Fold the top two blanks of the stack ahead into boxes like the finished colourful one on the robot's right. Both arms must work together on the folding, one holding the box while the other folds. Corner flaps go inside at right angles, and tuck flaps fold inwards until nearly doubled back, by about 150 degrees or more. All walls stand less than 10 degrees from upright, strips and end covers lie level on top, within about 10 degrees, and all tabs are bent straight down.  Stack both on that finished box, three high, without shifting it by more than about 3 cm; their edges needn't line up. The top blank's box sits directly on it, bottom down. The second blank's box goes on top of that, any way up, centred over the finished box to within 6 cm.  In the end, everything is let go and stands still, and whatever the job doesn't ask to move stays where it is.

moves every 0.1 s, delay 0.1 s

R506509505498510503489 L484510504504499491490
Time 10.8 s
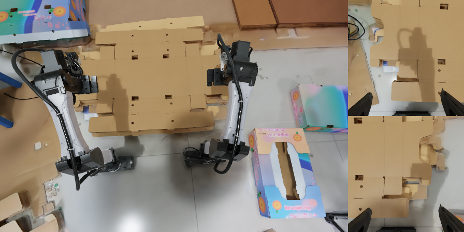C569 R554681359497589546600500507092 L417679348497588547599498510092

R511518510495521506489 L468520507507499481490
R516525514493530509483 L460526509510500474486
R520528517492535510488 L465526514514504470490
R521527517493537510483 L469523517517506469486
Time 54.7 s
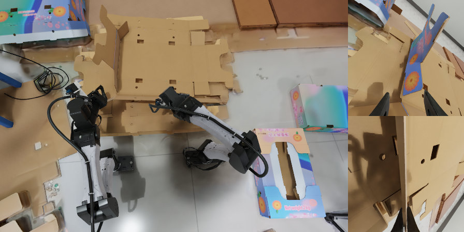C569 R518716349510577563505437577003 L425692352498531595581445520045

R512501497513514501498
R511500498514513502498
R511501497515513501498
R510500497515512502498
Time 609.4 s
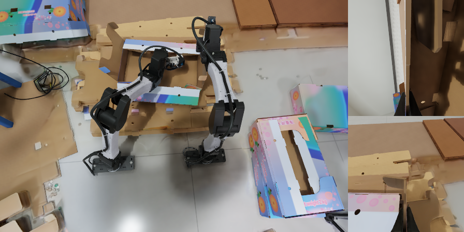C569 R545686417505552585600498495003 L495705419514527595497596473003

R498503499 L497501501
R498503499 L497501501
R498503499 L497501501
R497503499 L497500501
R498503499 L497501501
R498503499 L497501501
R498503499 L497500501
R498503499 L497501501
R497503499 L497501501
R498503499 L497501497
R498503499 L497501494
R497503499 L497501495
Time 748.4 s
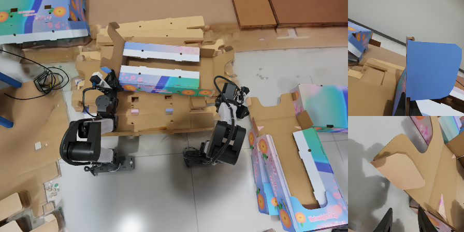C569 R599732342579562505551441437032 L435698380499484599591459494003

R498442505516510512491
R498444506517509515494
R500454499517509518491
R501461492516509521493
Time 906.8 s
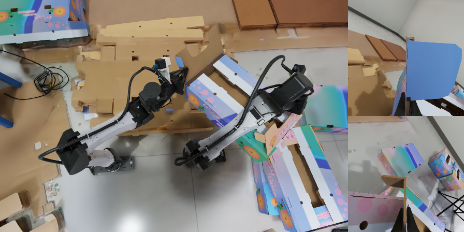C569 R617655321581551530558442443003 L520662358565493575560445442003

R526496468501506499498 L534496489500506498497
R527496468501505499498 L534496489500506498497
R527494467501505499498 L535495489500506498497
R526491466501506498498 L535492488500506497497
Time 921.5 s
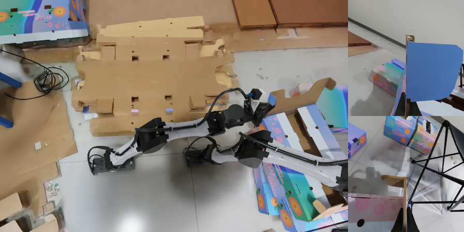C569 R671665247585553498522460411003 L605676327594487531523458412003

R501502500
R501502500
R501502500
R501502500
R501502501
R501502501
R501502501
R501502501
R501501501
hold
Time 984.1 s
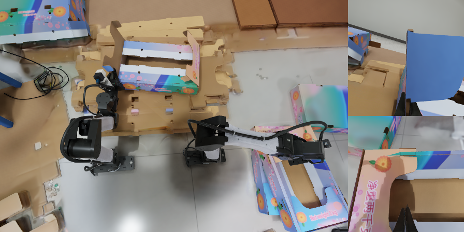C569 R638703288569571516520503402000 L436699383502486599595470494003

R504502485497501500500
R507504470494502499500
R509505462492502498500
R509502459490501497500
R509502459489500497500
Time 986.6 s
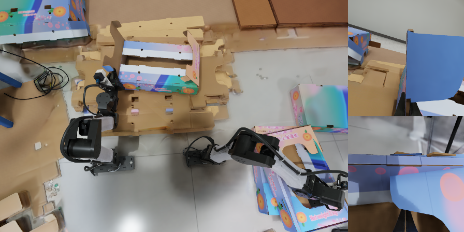C569 R662722245572569493511479403000 L436699383502486599595470494003

R506484500508500499500
R506482500508500499500
R505482499508500499500
R505483497508501499500
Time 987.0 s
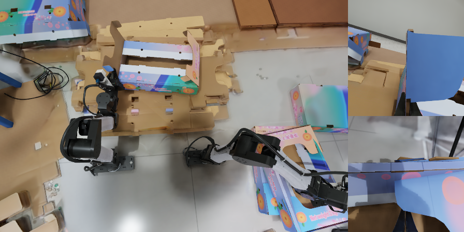C569 R662720247571571499512488401000 L436699383502486599595470494003

R505484497507501499500
R505485497507500499500
R505486497504500498500
R505487497502500497500
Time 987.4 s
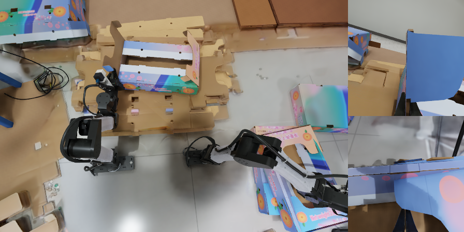C569 R662718247569572505511496401000 L436699383502486599595470494003

R501490496
R497491495
R483479495
R470466495
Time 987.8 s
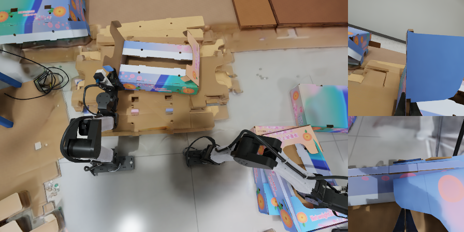C569 R662718247570572506511498401000 L436699383502486599595470494003

R461456505
R463449514497497495500
R472463529498496496500
R481480537499495497500
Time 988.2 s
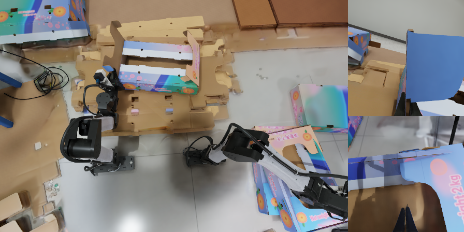C569 R651708248570571506510499400000 L436699383502486599595470494003

R487494535501496499500
R490498539501497500500
R490496540501498499500
R491492535
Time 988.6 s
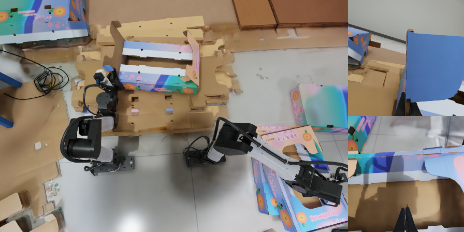C569 R646708261569572511515501401000 L436699383502486599595470494003

R491491534500500498500
R491493535500500499500
R492495532
R494496532500501498500
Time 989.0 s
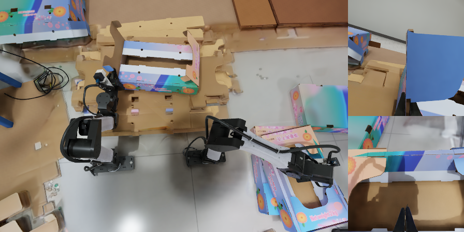C569 R644708274568571516519503402000 L436699383502486599595470494003

R494498533500501498500
R494499530
R504505521
R513510511499503499500
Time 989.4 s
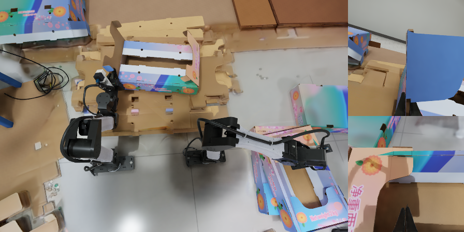C569 R643709286568571519523504403000 L436699383502486599595470494003

R516515507499503500500
R512517504499503502500
R509516503499502502500
R509511501
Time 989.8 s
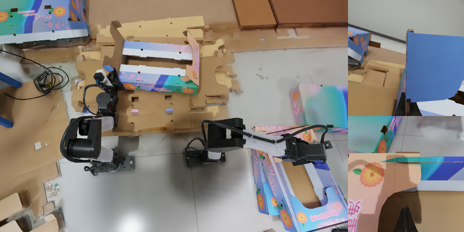C569 R647713289569570518522504402000 L436699383502486599595470494003

R509510500
R505507500
R504506500
R505505501
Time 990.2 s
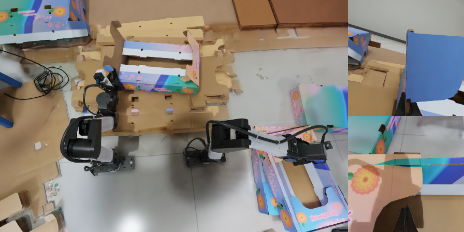C569 R650716290569570518521504402000 L436699383502486599595470494003

R507507501
R506508501
R506508500
R504505500
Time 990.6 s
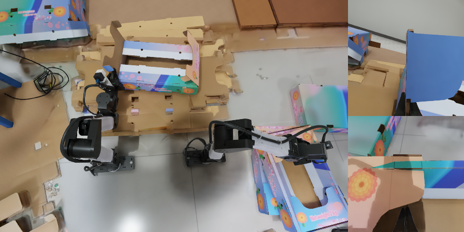C569 R652718290569570518521504402000 L436699383502486599595470494003

R502503500
hold
hold
hold
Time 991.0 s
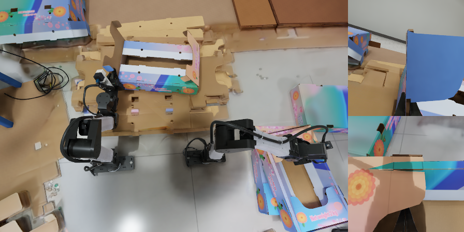C569 R652719291569570518521504402000 L436699383502486599595470494003

hold
hold
hold
R504496500
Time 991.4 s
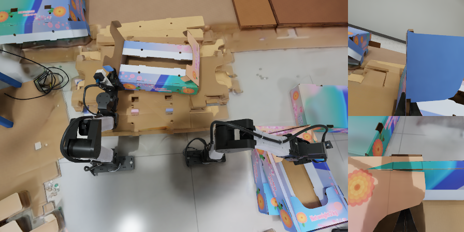C569 R653719290569570516520503402000 L436699383502486599595470494003

R507492501
R508489501497500499500
R508483500495500497500
R506479498491500496500
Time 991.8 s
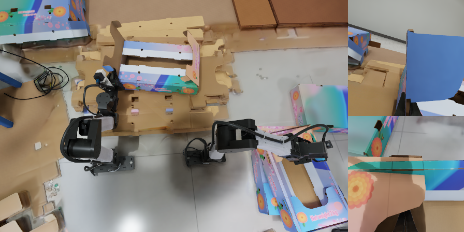C569 R653720291568572515520502402000 L436699383502486599595470494003

R504478496489501496500
R504475496486500495500
R504471495484500493500
R504467495482500492500
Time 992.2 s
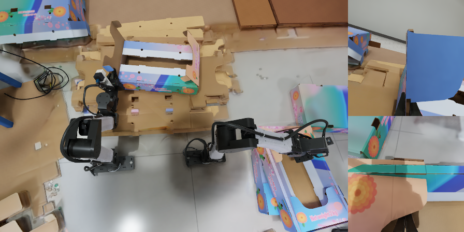C569 R654719291568573509520493402000 L436699383502486599595470494003

R503464495482500492500
R503462495481500491500
R503460495481500491500
R502460496482500491500
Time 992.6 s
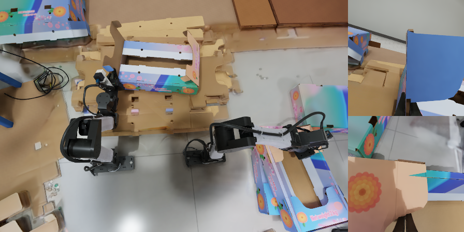C569 R654716292570572497521476405000 L436699383502486599595470494003

R502460497482500491500
R502460498482500491500
R502460498482501491500
R501461498483501491500
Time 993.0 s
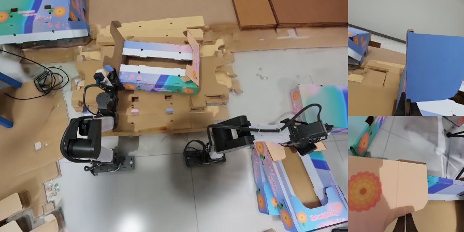C569 R654711292572568486521459411000 L436699383502486599595470494003

R501462498484501491500
R501463498486501491500
R502464498487501491500
R502466497491501492500
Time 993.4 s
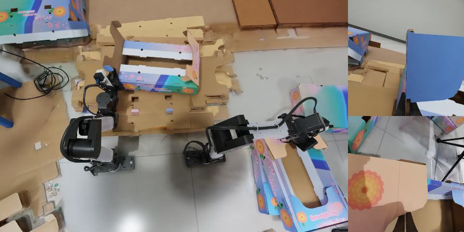C569 R653708293574563476520446419000 L436699383502486599595470494003

R502469497495500493500
R498472495498500493500
R494474494499500493500
R484468498499500493500
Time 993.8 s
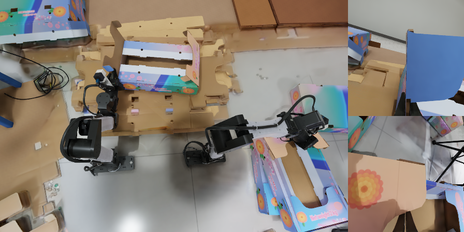C569 R653706293575561473520441422000 L436699383502486599595470494003

R475467502499501495500
R473470502506500498514
R478473500513501500506
R488474498520501500500
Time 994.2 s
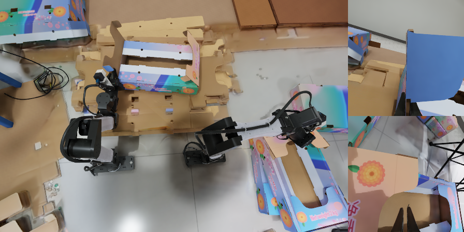C569 R646701294575561474520442421006 L436699383502486599595470494003

R497472499525501498500
R500473499527500498505
R500476501528499499505
R501478502529498500505
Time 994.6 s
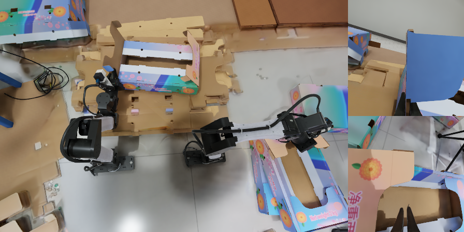C569 R644698292571568485519460410004 L436699383502486599595470494003

R503480503529498500500
R504484505529497501500
R504487506529496502500
R504486506529496502506
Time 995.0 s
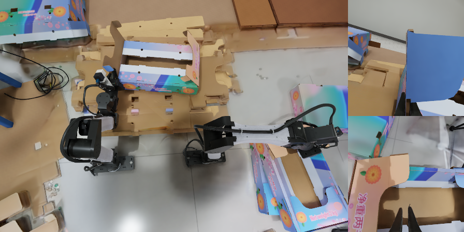C569 R644695290569572502518486403006 L436699383502486599595470494003

R504484506529496502506
R504484507528496501506
R504484506528497501500
R504484507528497501506
